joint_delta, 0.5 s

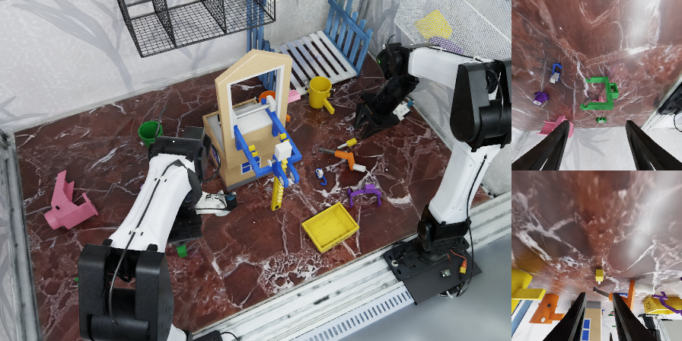R joints -14 109 76 -61 -21 77, 337 -322 57, 4 37 -93, -100 3 -3, 36. L joints -30 93 73 -77 -14 66, 245 210 119, 3 27 -96, -99 13 0, 76. Camera -105 181 857, 47 -21 -86, -40 -92 0

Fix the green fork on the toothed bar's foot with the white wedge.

R510520484544504525501 L515499461562504514501
